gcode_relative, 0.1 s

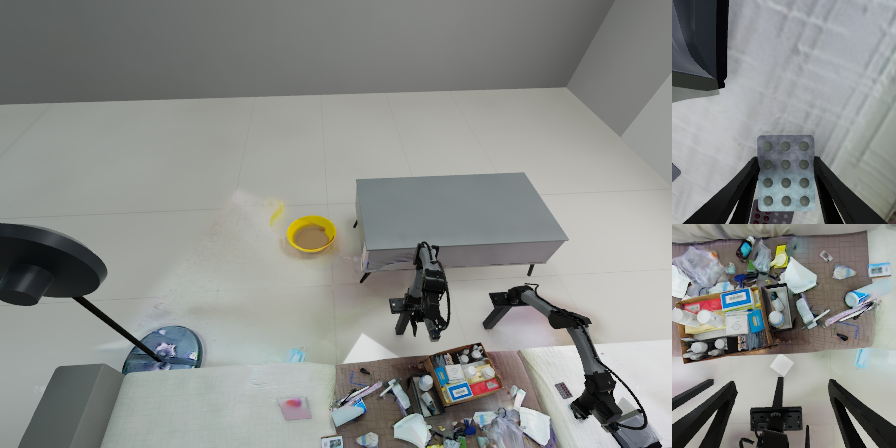R 273 -323 310, 47 0 -88, -2 -100 -1, 93. L 554 349 21, 26 14 -95, 39 -92 -3, 56. Camera 758 -725 1601, -65 4 -76, 6 100 0

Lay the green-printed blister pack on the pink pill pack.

T1 G91 G1 X0.0 Y0.0 Z0.0 A0.0 B0.0 C0.0 S93.2
T2 G91 G1 X-7.0 Y12.3 Z2.5 A0.1 B-0.2 C0.0 S50.4
